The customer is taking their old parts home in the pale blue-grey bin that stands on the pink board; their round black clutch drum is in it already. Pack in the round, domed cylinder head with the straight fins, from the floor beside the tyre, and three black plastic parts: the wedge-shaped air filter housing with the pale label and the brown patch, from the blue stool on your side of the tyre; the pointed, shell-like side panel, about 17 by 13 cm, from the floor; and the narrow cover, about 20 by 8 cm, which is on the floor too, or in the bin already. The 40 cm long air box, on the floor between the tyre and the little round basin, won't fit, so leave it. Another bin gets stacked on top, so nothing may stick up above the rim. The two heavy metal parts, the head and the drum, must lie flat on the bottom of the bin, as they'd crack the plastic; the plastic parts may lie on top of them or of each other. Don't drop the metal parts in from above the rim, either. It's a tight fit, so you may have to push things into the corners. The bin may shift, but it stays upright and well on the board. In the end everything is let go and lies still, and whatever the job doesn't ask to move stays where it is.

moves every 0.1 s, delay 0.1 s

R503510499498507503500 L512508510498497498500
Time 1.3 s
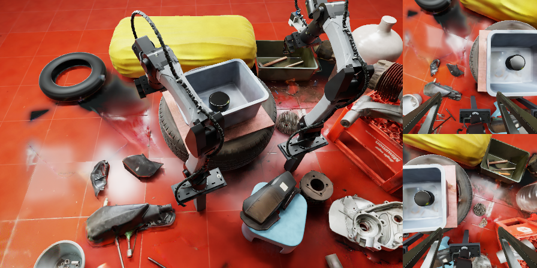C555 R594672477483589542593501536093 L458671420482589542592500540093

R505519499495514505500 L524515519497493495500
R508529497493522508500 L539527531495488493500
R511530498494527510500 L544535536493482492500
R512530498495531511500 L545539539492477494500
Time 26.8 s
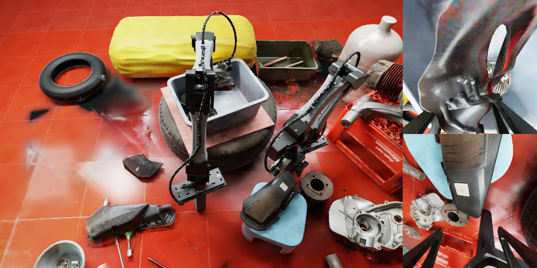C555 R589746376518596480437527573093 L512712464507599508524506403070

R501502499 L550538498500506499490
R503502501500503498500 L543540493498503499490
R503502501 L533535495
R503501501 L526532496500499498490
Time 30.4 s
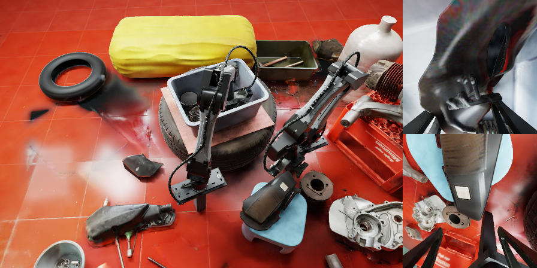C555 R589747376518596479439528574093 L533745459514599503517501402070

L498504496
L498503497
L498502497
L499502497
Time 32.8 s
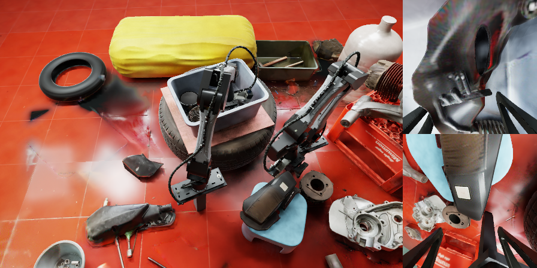C555 R589747376518596479439528574093 L533745456515599498516496401092

L494480507504500502500
L492467507504499501500
L492456510506499501500
L485442513508494500500
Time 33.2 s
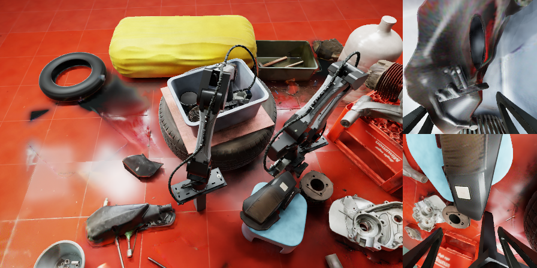C555 R589747376518596479439528574093 L531743454513599493517491402092

L478433513510489499500
L464428508510481499500
L455427504510474498500
L452432498510470498500
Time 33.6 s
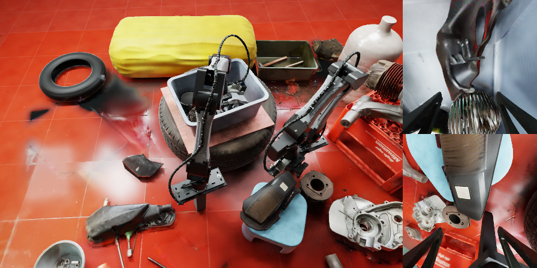C555 R589747376518596479439528574093 L522731453513599493530489405092

L453439494510469498500
L456446488509469498500
L457452484508468499500
L457457481508468499500
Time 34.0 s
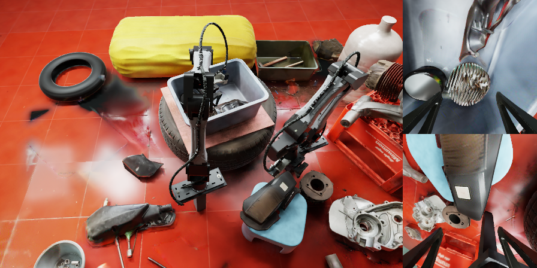C555 R589747376518596479439528574093 L504715447516599499563489423092

L457460481509468500500
L458463479510468500500
L459466479510468501500
L459471479510468502500
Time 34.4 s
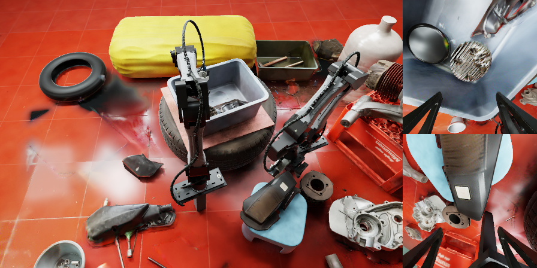C555 R589747376518596479439528574093 L491709439516599502584488446092

L459476480510468502500
L459482480509468503500
L459486480509468503500
L460491481509468504500
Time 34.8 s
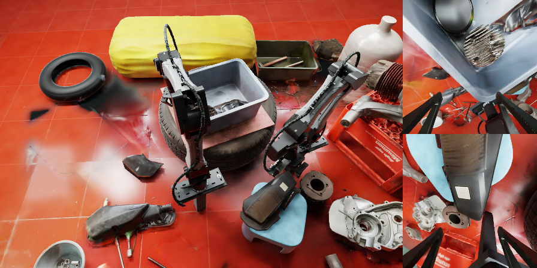C555 R589747376518596479439528574093 L478705429515599507597486479092

L460495481509468505500
L460500483509469506500
L459504486509469507500
L458510488509469509500
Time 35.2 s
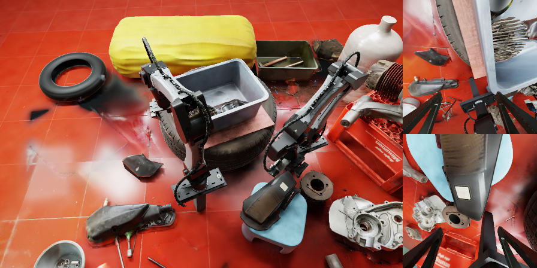C555 R589747376518596479439528574093 L467709417515599508598484515092

L458515489509469510500
L457522490509469512500
L455526491508468513500
L455532494507468514500
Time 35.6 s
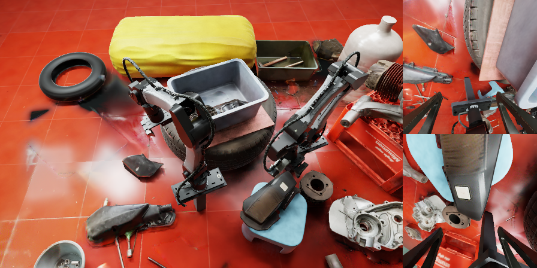C555 R589747376518596479439528574093 L459719408515598509586483547092

L453535496506468516500
L454542499504468517500
L454548500502468517500
L458555505501467518500
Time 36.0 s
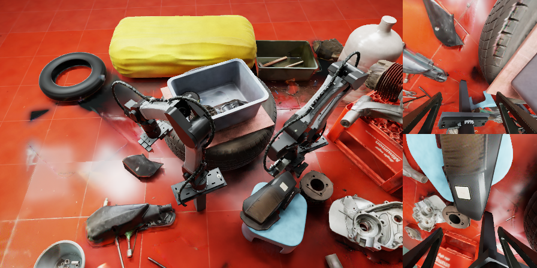C555 R589747376518596479439528574093 L454734401512599509566486573092

L461558509500467520500
L465562516500467522500
L466564522500468524500
L467561528502473524500
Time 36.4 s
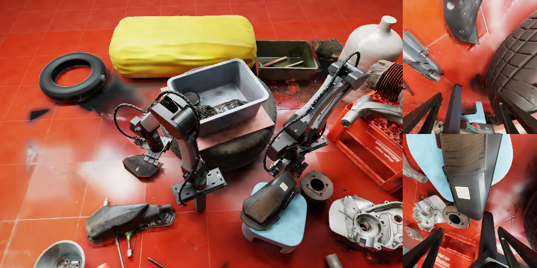C555 R589747376518596479439528574093 L455761397509600499537498593092

L464556530505477525500
L459545531508483524500
L458538530509489523500
L459519528509494521500
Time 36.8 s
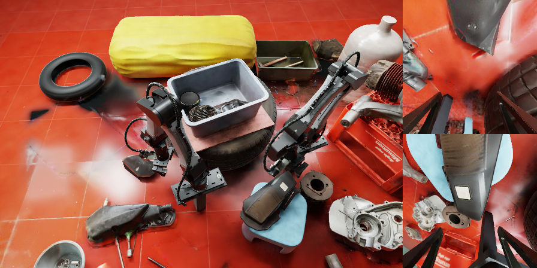C555 R589747376518596479439528574093 L455781398503600494520505598092

L462504527509497519500
L464492527508499518500
L468490524507500516500
L471490521506501514500
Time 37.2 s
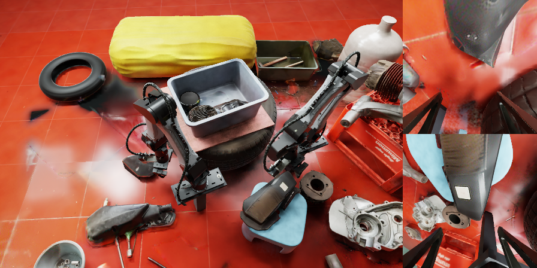C555 R589747376518596479439528574093 L452785399499600497516503599092

L473490519505501513500
L476490517505501512500
L481491514504501510500
L487493509503501506500
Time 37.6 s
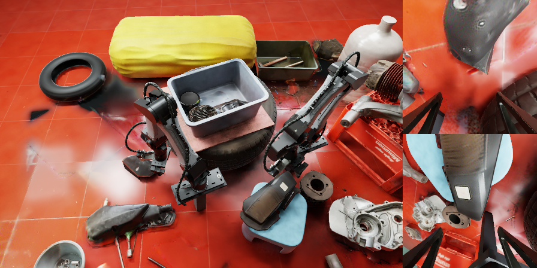C555 R589747376518596479439528574093 L447783403490599500517502599092

L494496504502500503500
L498499501
hold
hold
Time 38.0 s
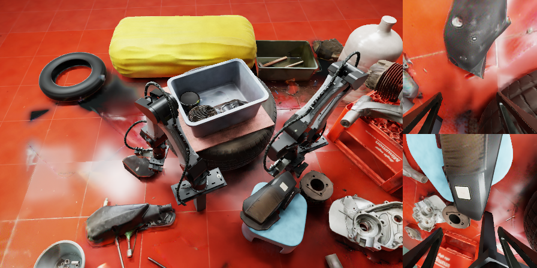C555 R589747376518596479439528574093 L445782404487599501517501599092

hold
L502500499
hold
L502501499
L502501499
L502501499
L502501499
L502501499
L502501499
L502501499
L502501499
L502501499
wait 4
L501516505
L501532509499501500500
L500543510
L498544512
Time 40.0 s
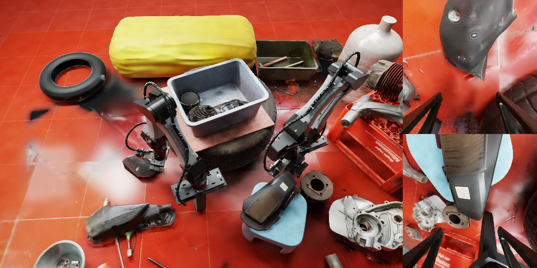C555 R589747376518596479439528574093 L446788404489599500518502598092

L491532509502499502500
L486523505503498503500
L484515499503498503500
L484511493
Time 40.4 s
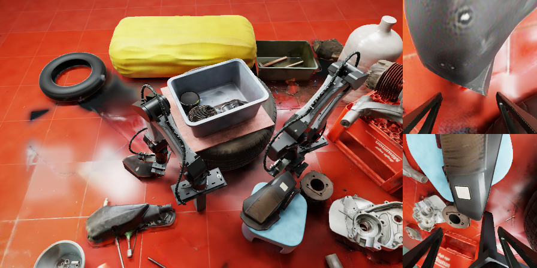C555 R589747376518596479439528574093 L446797406489599500518502598092

L484509489
L485508488
L485508492
L484508496
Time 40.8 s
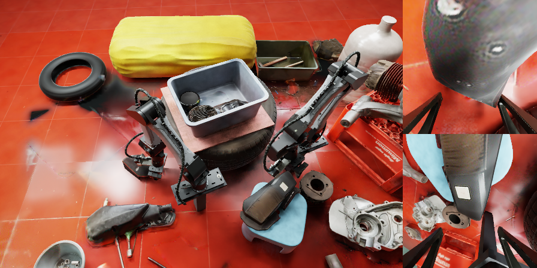C555 R589747376518596479439528574093 L441799403487599501515501599092

L483507500
L483507500
L488507498498502498500
L492508496497502497500
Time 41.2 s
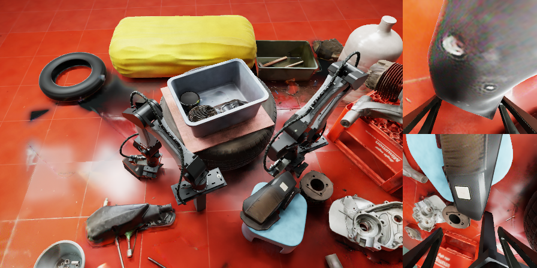C555 R589747376518596479439528574093 L433799405484599504516499599092

L499508495497501497500
L503508494498501497500
L505507494498501497500
L504507494498501498500
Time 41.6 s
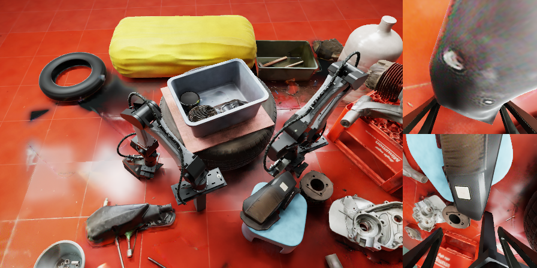C555 R589747376518596479439528574093 L432799405485599503517499599092

L504507494498501498500
L503507494
L503506495
L500503498
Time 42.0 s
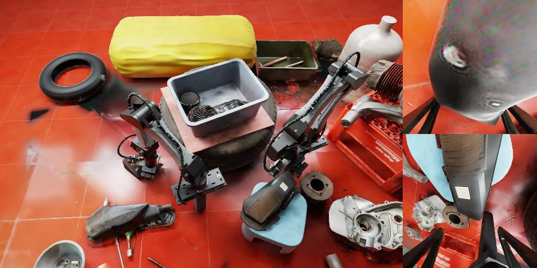C555 R589747376518596479439528574093 L433801403487599502517500599092

hold
L498500501
hold
hold
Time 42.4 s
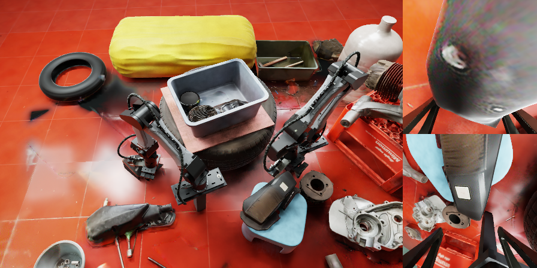C555 R589747376518596479439528574093 L433801403487599502518500598092

hold
L501500500500499500460
L500500500500499500460
L500500500500499500460
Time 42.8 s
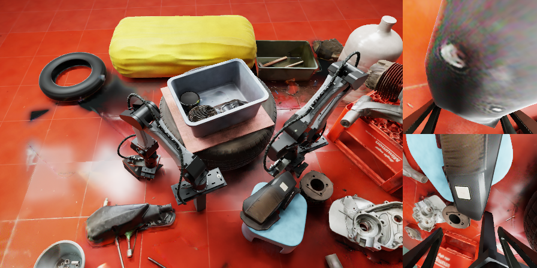C555 R589747376518596479439528574093 L433801403487599502518501598086

L500500500500499500460
L500500500500500500460
L500491500
L500481500
L501463500
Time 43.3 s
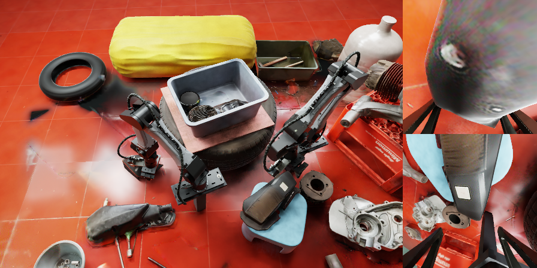C555 R589747376518596479439528574093 L433801403487599502518501598086

L499446502
L496428509502504502490
L496419513502507502490
L505416512501511500490
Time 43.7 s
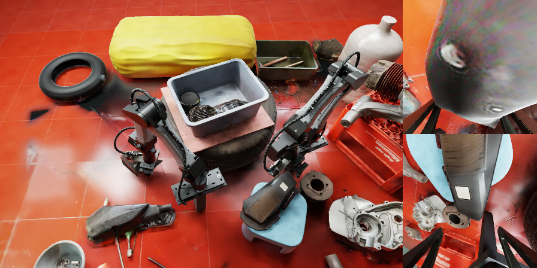C555 R589747376518596479439528574093 L433786403487599501518501598086

L513417510500514498490
L520419512500519497490
L521419515500521497490
L522418517501523498490
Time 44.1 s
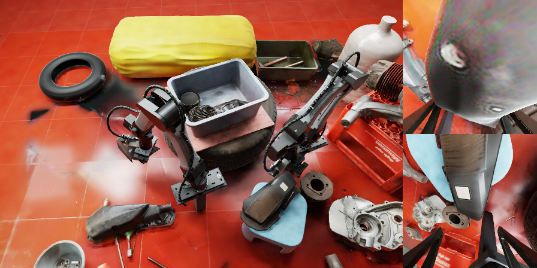C555 R589747376518596479439528574093 L434760407486599505529499596086

L523417518502524498490
L527418517503526498490
L530419517503527498490
L534420519503530498490
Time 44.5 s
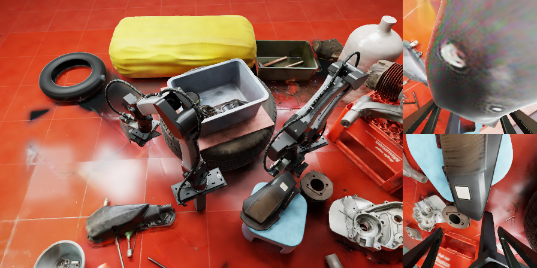C555 R589747376518596479439528574093 L438733414487599511552497585086

L538421521503532499490
L542429523503533499490
L545436523503534499490
L548448523501535499490
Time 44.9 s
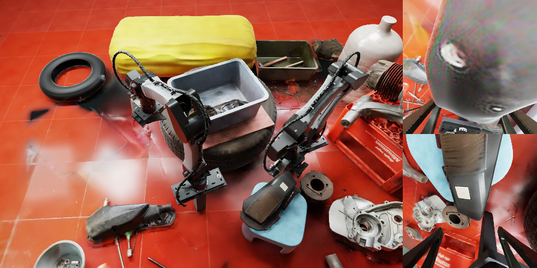C555 R589747376518596479439528574093 L448711423492598517576495565086

L549455524501535500490
L550467525500535500490
L549476526499535500490
L549486527499534500490
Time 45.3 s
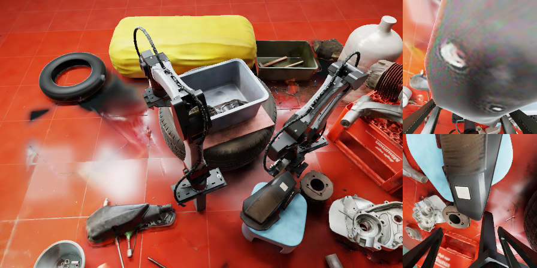C555 R589747376518596479439528574093 L460701431496598518592496539086

L549490528499534500490
L550494530500534500490
L551496532501534499490
L552502533501534499490
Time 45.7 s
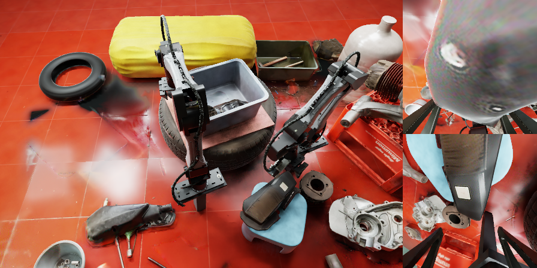C555 R589747376518596479439528574093 L476700440502599513600497506086

L553507534501534499490
L554514537502534498490
L554519540502534498490
L551525546504532498490
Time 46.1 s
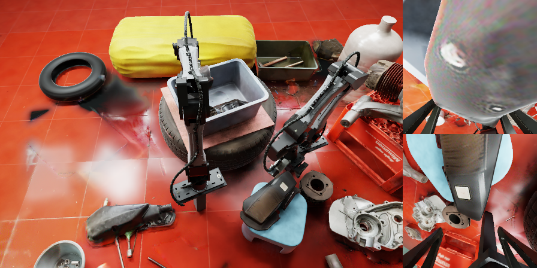C555 R589747376518596479439528574093 L491706449506600507596496473086

L548530551506531498490
L539531549508527499490
L532530547509523499490
L523524541510518498490
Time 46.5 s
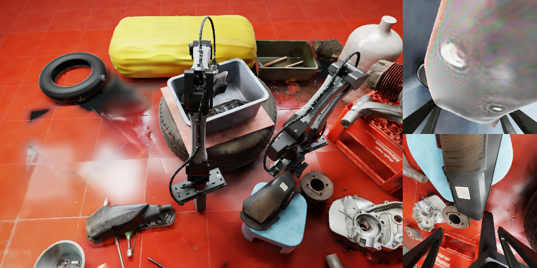C555 R589747376518596479439528574093 L505722463507600502583496444086

L518519538510514498490
L513507528509510498490
L512497520508507498490
L511491513507505498490
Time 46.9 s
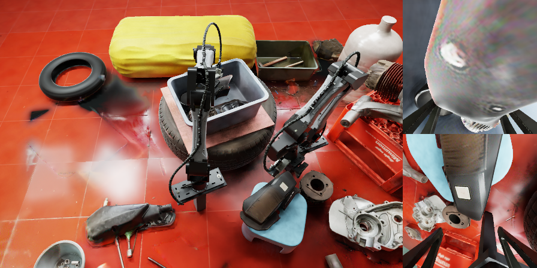C555 R589747376518596479439528574093 L507729469507600504578497438086

L510489511507504498490
L510489510506503498490
L509489509506503498490
L509490507505503498490
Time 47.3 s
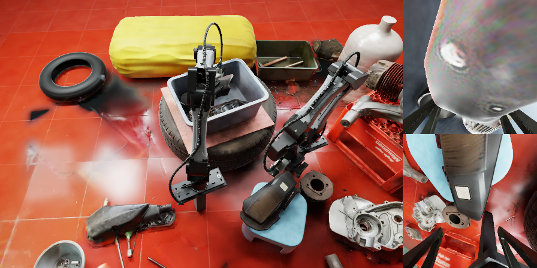C555 R589747376518596479439528574093 L508729470507600506577498436086

L506491505504502498490
L503492503503501498490
L502492502
L501493501
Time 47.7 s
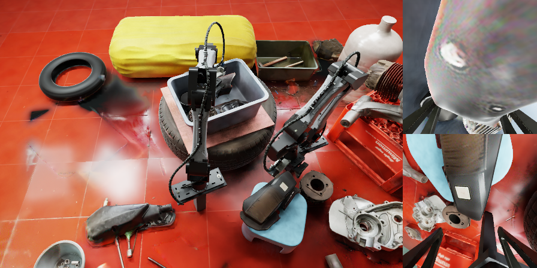C555 R589747376518596479439528574093 L510728472509599508575499434086

L500494500
L500494500
L499496500
hold
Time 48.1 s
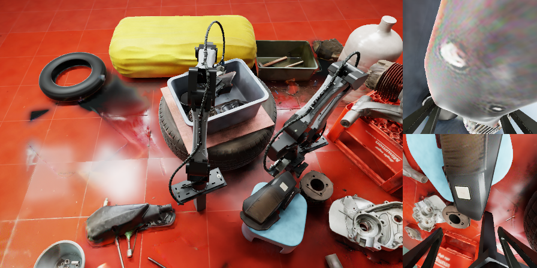C555 R589747376518596479439528574093 L510727472509599510575500434086

L499501499
L499502499
L499502499
L499502499
L499502499
L499502499
L500502499
L500502499
L500502499
L499502499
R502511496 L502513502497501500490
R505523491 L505524506495503501490
R505529490 L505533509494504501490
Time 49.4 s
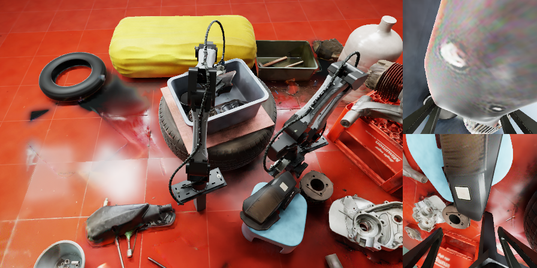C555 R590749375519596479439528574093 L510726473510599511575500434086

R505529491 L505541510493504501490
R499523491498502503500 L504541505494503500490
R498521491497502504500 L503535505496502500490
R499521492498502503500 L503527504
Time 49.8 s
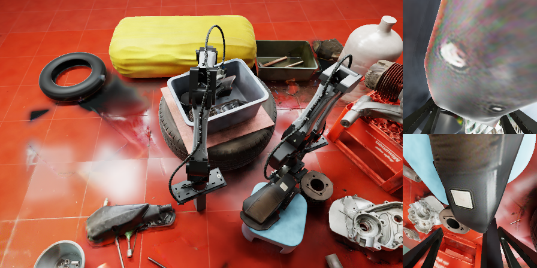C555 R592756374520596481439528574093 L510735475509599506574497432086

R500521493498501502500 L503527502
R500518494 L503528499
R500515495498501502500 L503528497496501500490
R500510496498501502500 L503525497496501500490
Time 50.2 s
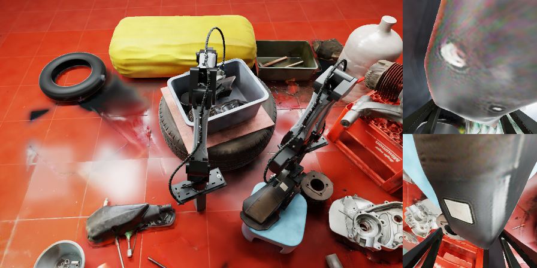C555 R592762372520596480439528574093 L510738477509599508573499432086

R500506498 L503522496496501500490
R501504500 L503520496496501500490
R503503501 L502519495496501500490
R504503502 L502518495496501500490
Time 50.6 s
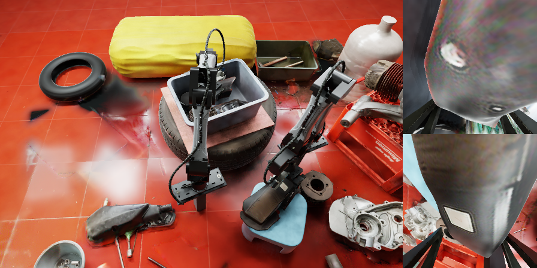C555 R591763371518596478439528574093 L510739477509599508573499432086

R505503503 L502518495496501500490
R504503503 L502516495496501500490
R502502502 L502511497
L502506497
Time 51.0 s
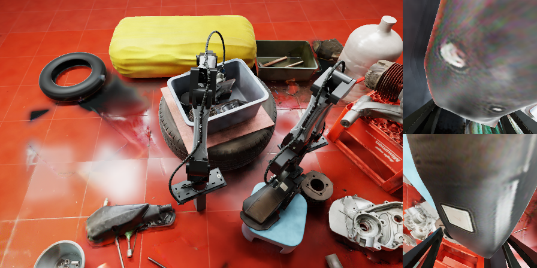C555 R592763371518596479439528574093 L511742476510599507573498432086

L502506497
L502506497
L502506497
L502506497
L502506497
L502506497
R500500500501500500460 L502506497498501500514
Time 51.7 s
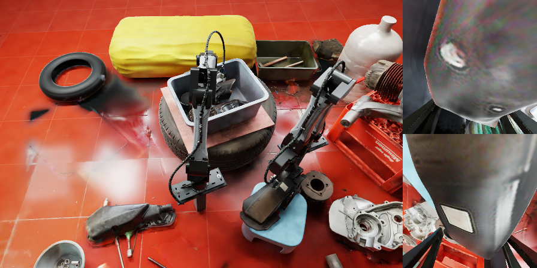C555 R592764371518596478439528574093 L511742477510599507573498432086

R500500500501500500460 L501506497498500500507
R500500500500500500460 L501506497498500500507
R500500500500500500460
R500500500500500500460 L498494501
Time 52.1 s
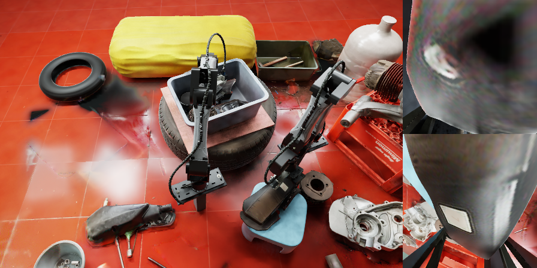C555 R592764371518596479439528574082 L512745476510599504572496431092

L498494501
R500490500 L497482500
R500481500 L496471500
R497468496 L494458499
R494459492499499500490 L492446500
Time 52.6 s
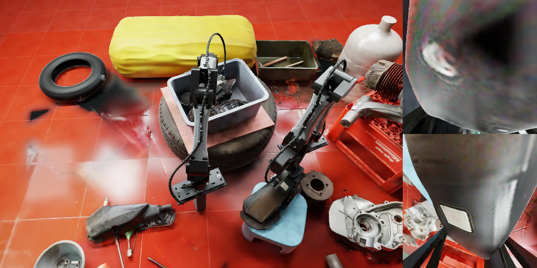C555 R592761372518596479439528575082 L512744475510599503572495431092

R486450486497497500490 L487436492503497499500
R480445482495496501490 L483431482503494498500
R476446487494495502490 L470423467503488496500
R476449495493495503490 L458418458505482494500
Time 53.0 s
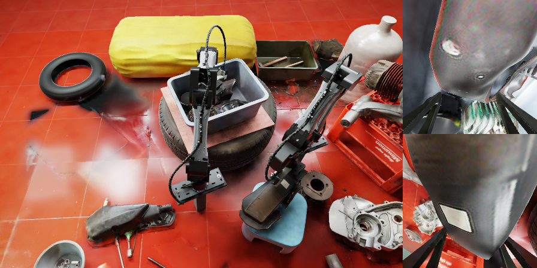C555 R588748368518596479438528574082 L511733473511599502573493432092

R480452511493496505490 L446422451506476493500
R484452522493497507490 L443429451507473492500
R489448538493499511490 L443437451508472492500
R491444548494500514490 L445443450508471492500
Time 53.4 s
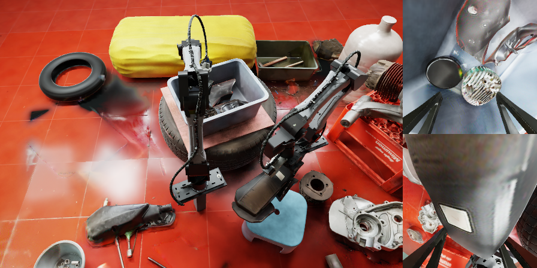C555 R581735373513596475438527574082 L495713459517598509585490449092

R495442557497502516490 L446447448509471492500
R499442560500502517490 L446448447511470492500
R496443559503504516490 L447450446512470493500
R493443557505506515490 L449452445512470494500
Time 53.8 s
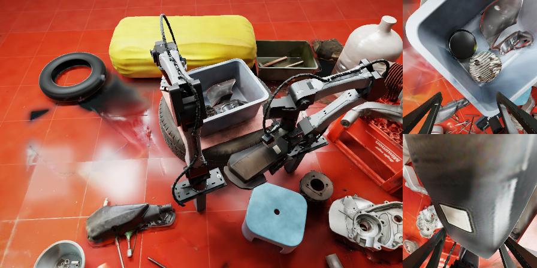C555 R577719392494596473446520582082 L475700444520595522596485476092

R484445555506507514490 L454457447512471495500
R477447555506508514490 L460461450511473495500
R471453557506508512490 L468466456510477496500
R468457560506509512490 L474469462510480497500
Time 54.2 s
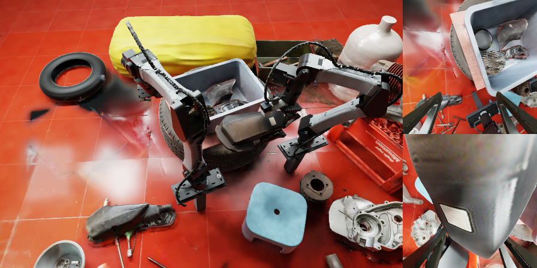C555 R571701414478596482463508592082 L456689426515591538597480510092

R466460562506510512490 L487475476508488499500
R464462565506512512490 L496479486507494501500
R462465566505512512490 L503481494506498503500
R461470568504513511490 L503482496505499503500
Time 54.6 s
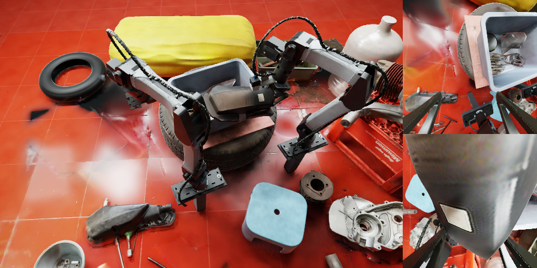C555 R563694433474596489476505597081 L451687421515589542595475519092

R462480563502512510490 L503483496504499504500
R464486557500511509490 L502483495504499504500
R468495546496509507490 L502484496504499504500
R470501538493508505490 L500488497503499503500
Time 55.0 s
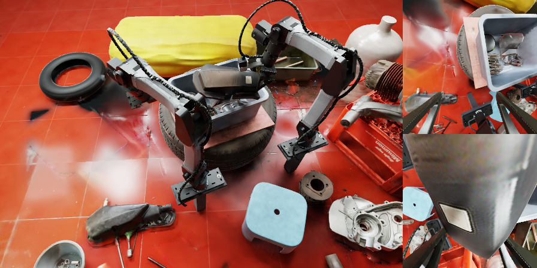C555 R554692452472596492489505599081 L452684420514589544595476518092

R474512526489506503490 L499495498
R477521518486504500490 L498501500
R482524508485503499490 L498503500
R485523503485502500490 L498503500
